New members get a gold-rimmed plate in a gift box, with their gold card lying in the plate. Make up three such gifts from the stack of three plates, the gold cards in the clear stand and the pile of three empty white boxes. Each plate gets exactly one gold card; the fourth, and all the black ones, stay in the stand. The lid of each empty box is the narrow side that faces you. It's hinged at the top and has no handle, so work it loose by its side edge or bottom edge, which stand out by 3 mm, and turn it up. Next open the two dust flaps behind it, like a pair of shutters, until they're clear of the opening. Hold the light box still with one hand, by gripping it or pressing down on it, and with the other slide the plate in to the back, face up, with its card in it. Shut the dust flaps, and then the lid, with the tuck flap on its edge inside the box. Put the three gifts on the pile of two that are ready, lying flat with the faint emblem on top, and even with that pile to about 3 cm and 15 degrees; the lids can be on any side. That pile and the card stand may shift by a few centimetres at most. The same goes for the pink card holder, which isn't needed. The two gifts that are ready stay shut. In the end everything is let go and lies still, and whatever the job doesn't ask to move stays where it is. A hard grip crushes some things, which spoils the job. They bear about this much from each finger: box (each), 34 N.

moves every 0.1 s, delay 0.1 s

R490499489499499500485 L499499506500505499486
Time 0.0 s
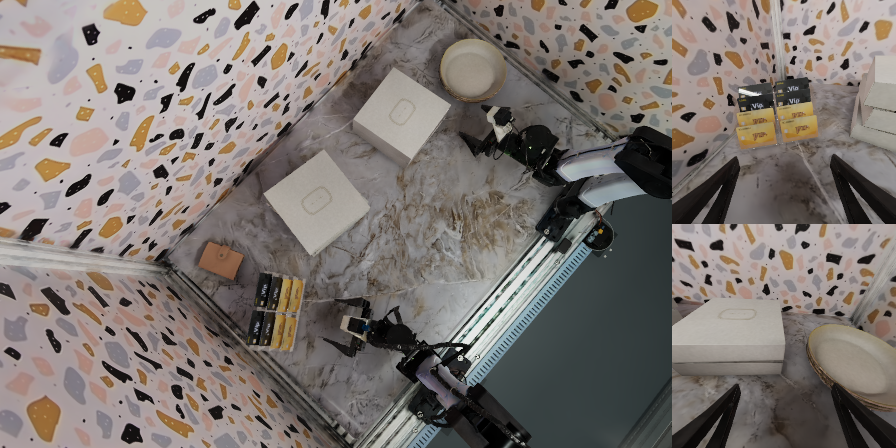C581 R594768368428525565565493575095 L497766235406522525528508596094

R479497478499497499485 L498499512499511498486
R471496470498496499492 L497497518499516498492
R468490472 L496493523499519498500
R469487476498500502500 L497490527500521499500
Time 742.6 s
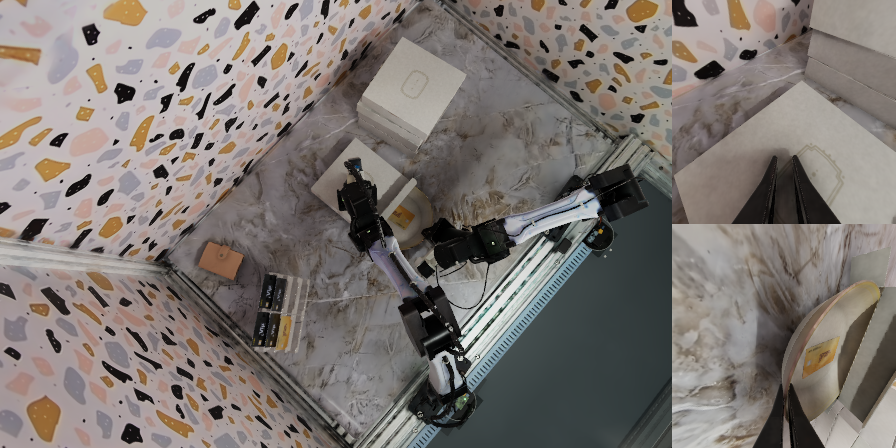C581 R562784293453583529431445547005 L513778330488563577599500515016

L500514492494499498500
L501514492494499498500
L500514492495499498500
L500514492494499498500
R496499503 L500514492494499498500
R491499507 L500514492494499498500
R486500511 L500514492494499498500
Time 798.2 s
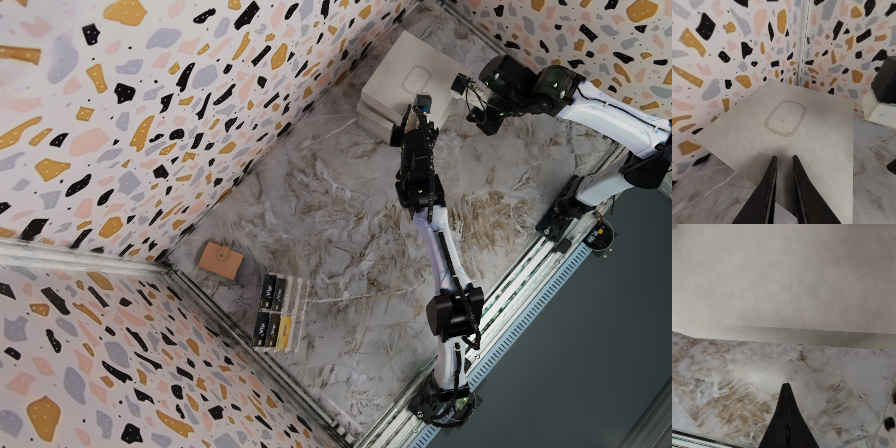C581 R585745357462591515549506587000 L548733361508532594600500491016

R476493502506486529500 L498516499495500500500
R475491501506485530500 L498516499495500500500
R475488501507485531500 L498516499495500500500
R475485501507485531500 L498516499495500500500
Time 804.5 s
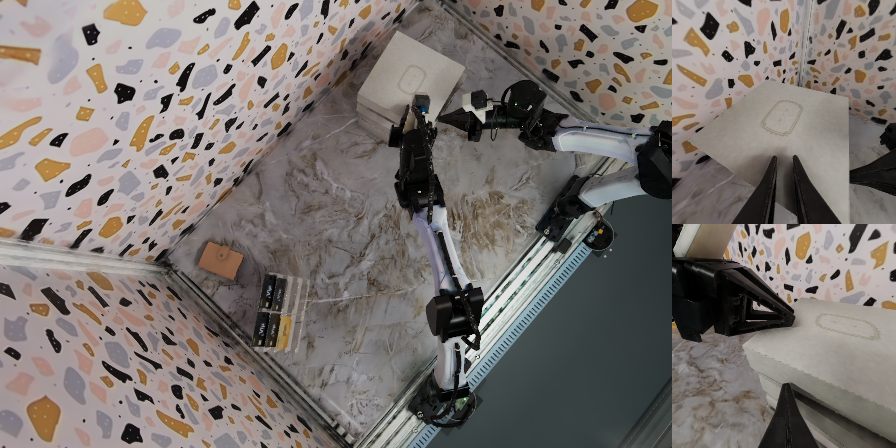C581 R566744358403522506506500600000 L547733360507532594600500492016

R501502498 L502516500496501499500
R501502498 L503516500496501499500
R501502498 L502516500496501499500
R501502498 L503516500496501500500
R510502496495493500500 L502516500496501500500
R519503494491486500500 L502516500496501499500
R522511491490484501500 L502516500496501500500
R520521484491484500500 L502516500496501500500
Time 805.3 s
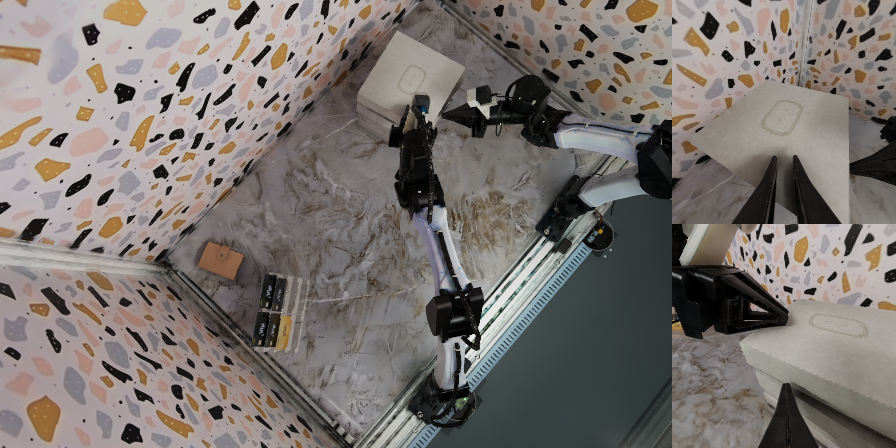C581 R570743361402520502503503600000 L547733360507532594600500492016

R512522479493486499500 L502516500496501499500
R509522482495489499500 L502516500496501499500
R507516487498492500500 L502516500496501500500
R507517490499494500500 L502516500496501500500
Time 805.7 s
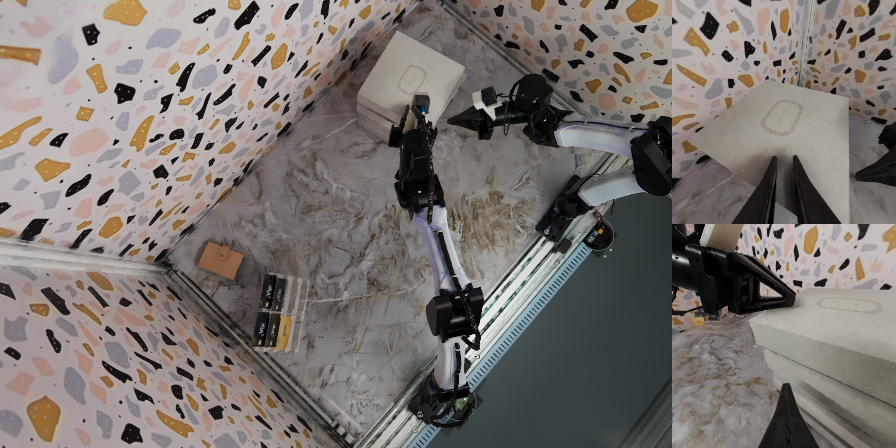C581 R573749358402519493495508600000 L547733360507532594600500492016

R506517492499495500500 L502516500496501500500
R501513494500495500500 L502516500496501500500
R497509496500496500500 L502516500496501500500
R495506496500496500500 L502516500496501500500
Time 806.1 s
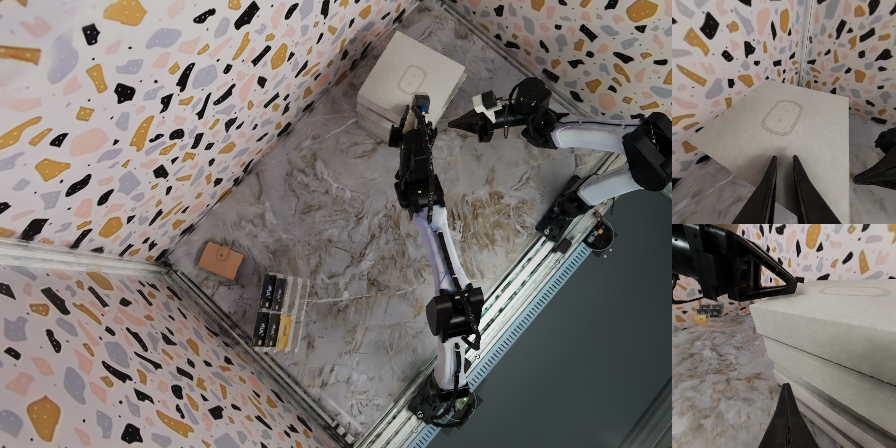C581 R574753358402519492494509599000 L547733360507532594600500492016

R493505497500496499500 L502516500496501500500
R492504498500496499500 L502516500496501500500
R493502498500496499500 L503516500496501500500
R494499497500497500500 L502516500496501500500
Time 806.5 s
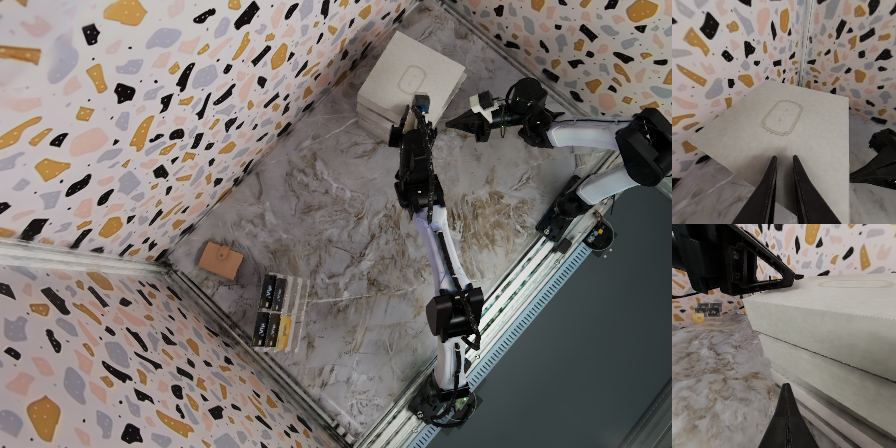C581 R573755359402519492494509599000 L547733360507532594600500492016

R496498496500497500500 L502516500496501500500
R496499495500497500500 L502516500496501500500
R497500495500497499500 L502516500496501500500
R497501495499497499500 L502516500496501499500
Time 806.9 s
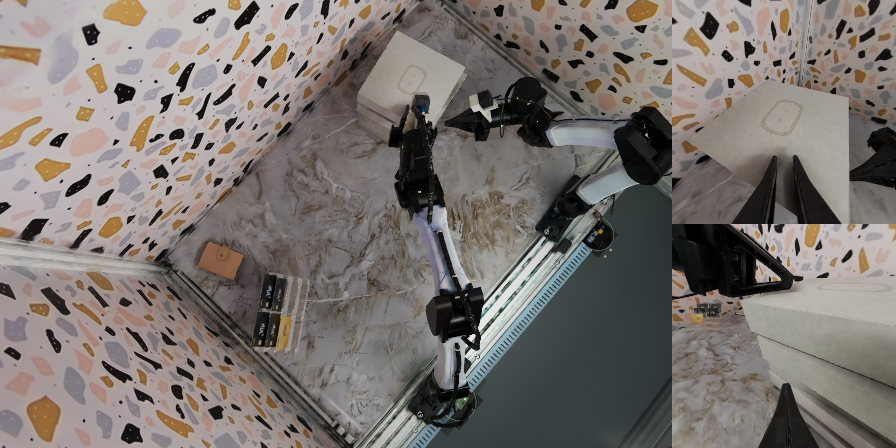C581 R573754359402518492494508599000 L547733360507532594600500492016

R497501495499497499500 L502516500496501500500
R498502495499497499500 L503516500496501500500
R499503496498498498500 L502516500496501500500
R500503497 L502516500496501500500
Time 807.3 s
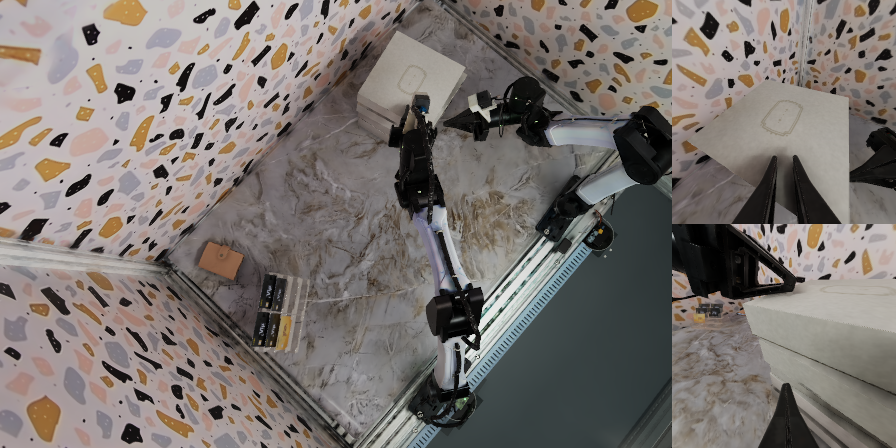C581 R572754358402518491492508599000 L547733360507532594600500492016

R500502498 L502516500496501500500
L502516500496501500500
L502516500496501500500
L502516500496501500500
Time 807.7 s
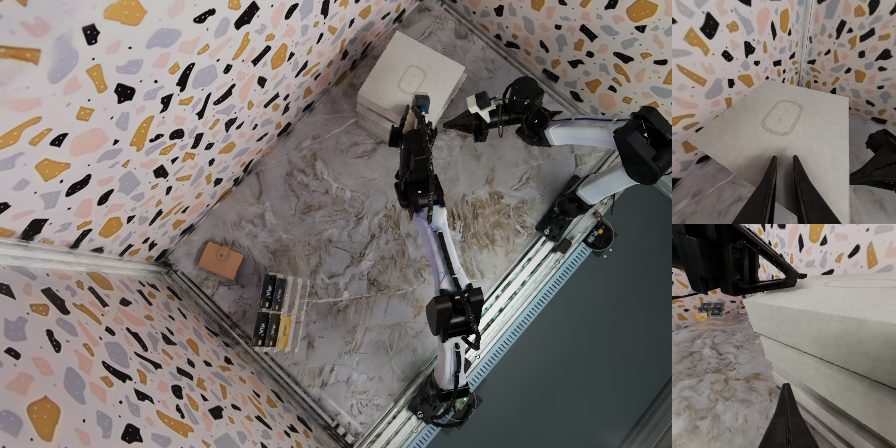C581 R572755358403520490491510599000 L547733360507532594600500492016

L502516500496501500500
L502516500496501499500
R497498501502502500500 L502516500496501500500
R494499502504504500500 L502516500496501500500
R493499503504505500500 L502516500496501500500
R493498506505507500500 L502516500496501500500
